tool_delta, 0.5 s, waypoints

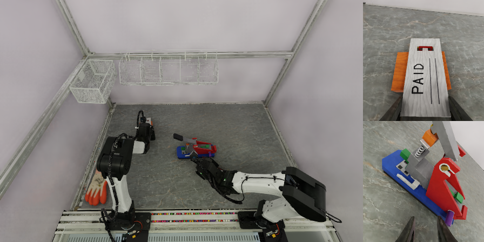R 96 794 379, -23 55 80, 71 -47 53, 30. L -228 846 603, -13 57 81, 99 -1 17, 56. Camera 881, -1 78 63, 100 1 0

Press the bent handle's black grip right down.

R500500500500500500501 L509495500503505499497
